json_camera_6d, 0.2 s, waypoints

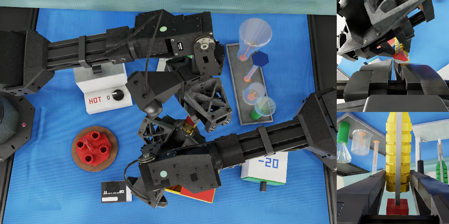R 41 36 651, 33 -27 91, -85 -50 16, 24. L 51 12 593, -1 58 81, -48 -71 51, 0. Camera 819, 1 -27 -96
{"right": {"position": [0.041, 0.036, 0.651], "rotation": [-0.410, 0.823, 0.394, -0.851, -0.501, 0.161], "gripper": 0.024}, "left": {"position": [0.051, 0.012, 0.593], "rotation": [-0.875, 0.389, -0.288, -0.484, -0.713, 0.507], "gripper": 0.000}}

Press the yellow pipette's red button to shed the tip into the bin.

{"right": {"position": [0.041, 0.042, 0.650], "rotation": [-0.407, 0.830, 0.382, -0.856, -0.492, 0.157], "gripper": 0.000}, "left": {"position": [0.037, -0.024, 0.575], "rotation": [-0.811, 0.503, -0.301, -0.584, -0.653, 0.482], "gripper": 0.000}}
